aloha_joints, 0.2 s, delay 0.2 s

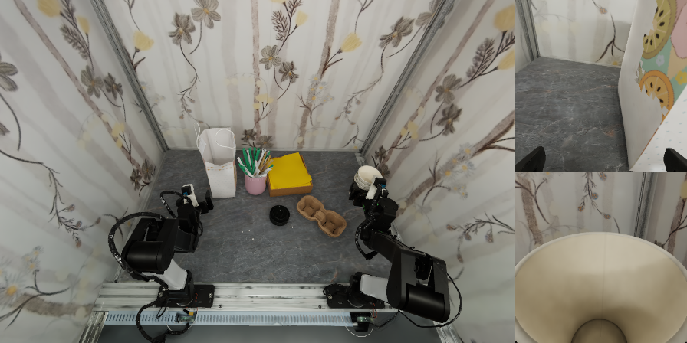R joints -16 73 20 46 -9 -1, 370 -387 189, 98 -14 -11, -14 -99 0, 82. L joints -1 91 13 67 -6 -8, 371 311 109, 98 7 -19, 10 -99 11, 93. Camera -128 56 883, 63 -1 -78, 0 -100 1
[-0.024, 1.594, 0.227, 1.174, -0.108, -0.133, 1.00, -0.286, 1.268, 0.357, 0.809, -0.155, -0.025, 0.88]

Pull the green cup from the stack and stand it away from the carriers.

[-0.089, 1.343, 0.196, 0.890, -0.049, -0.117, 1.00, -0.301, 1.096, 0.249, 0.692, -0.469, -0.073, 0.85]
